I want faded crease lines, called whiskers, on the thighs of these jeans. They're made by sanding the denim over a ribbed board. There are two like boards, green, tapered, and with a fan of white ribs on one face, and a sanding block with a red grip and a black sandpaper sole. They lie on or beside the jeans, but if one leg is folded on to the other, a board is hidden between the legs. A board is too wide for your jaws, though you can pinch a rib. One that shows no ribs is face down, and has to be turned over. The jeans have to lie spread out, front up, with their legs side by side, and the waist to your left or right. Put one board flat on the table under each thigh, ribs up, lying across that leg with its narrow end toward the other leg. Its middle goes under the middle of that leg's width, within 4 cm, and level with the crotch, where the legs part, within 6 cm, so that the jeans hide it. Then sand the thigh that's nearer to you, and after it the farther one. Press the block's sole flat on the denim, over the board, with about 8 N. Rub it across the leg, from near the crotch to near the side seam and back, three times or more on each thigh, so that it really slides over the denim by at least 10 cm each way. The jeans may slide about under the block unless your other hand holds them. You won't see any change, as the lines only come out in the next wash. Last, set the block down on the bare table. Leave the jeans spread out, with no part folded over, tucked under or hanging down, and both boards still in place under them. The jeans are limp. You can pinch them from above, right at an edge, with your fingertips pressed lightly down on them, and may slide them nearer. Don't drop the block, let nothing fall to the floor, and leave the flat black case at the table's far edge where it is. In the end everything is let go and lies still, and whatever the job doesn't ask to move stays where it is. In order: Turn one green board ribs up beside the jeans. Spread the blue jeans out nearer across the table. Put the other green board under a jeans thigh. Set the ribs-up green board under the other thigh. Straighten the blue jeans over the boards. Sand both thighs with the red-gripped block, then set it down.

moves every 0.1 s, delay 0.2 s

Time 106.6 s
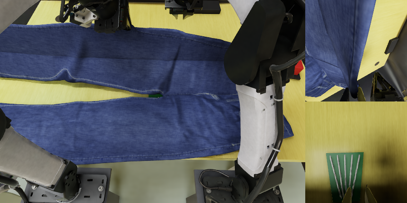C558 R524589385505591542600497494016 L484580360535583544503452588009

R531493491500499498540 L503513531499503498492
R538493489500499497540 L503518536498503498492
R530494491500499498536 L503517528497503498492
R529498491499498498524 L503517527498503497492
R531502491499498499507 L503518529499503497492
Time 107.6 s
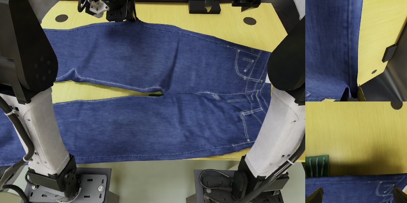C558 R556582381513588545599492487091 L485592384535584541507454589009

R527504491 L499522526499501497492
R526504492499497500500 L498524523498501497492
R527504492499497500500 L498526524498501497492
R534504490499497500500 L498532526497501497492
R526504491499497501500 L497527521497501497492
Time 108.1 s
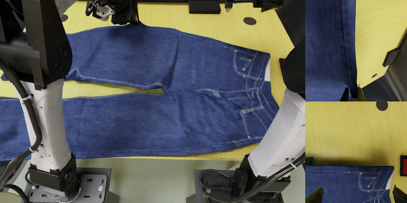C558 R570582380516587546598489485091 L486602393537584539507455589009

R525504492499497501500 L497528517496501497492
R526504493500496501500 L497529516495501497492
R532504492500497500500 L497535517494501497492
R524504492499497501500 L496531512494501497492
R523503493499497501500 L496531507493501497492
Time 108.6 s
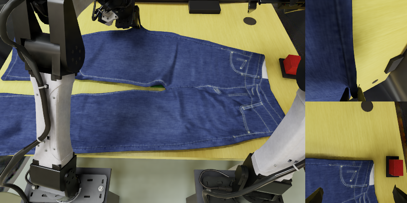C558 R586581378519586547598487483091 L487612401538585536507459591009

R525503494500496501500 L496529504493501497492
R533502495501497500500 L496533504492501497492
R525502497501497500500 L496529503492500497492
R524502499501497500500 L496529501492500497492
R527501501501496501500 L496528499492500497492
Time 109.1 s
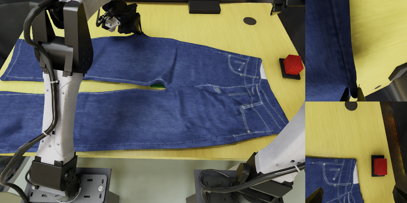C558 R602581374522586547597485480091 L487622404539587530507464593009

R535502501502497501500 L496530498491500497492
R527508502 L496528498492500498492
R525512503499497502500 L496523497494500498492
R527510504499496502500 L496518496495500499492
R533508502499497502500 L496516496495500499492
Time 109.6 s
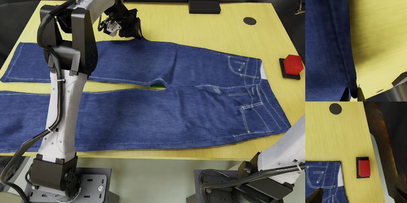C558 R616578372526583549596483478091 L487628405540588526507469595009

R527511501498497502500 L496516496495500499492
R521512502498496503500 L495516496495500499492
R515512503498496503500 L495518496495500499492
R515511503499496503500 L496516496496500499492
R512511503499497503500 L496512497497500500492
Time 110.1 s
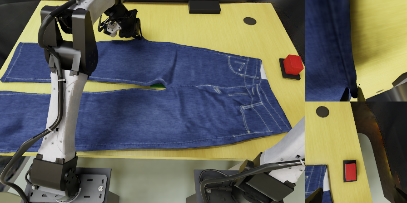C558 R630576371529582550595481476091 L487628405541588525507470595009

R509512503498497504500 L497508497
R506514504498497504500 L497507497
R505515504498497504500 L497506497
R505515504498497505500 L497506497
R505514504498497505500 L497506498
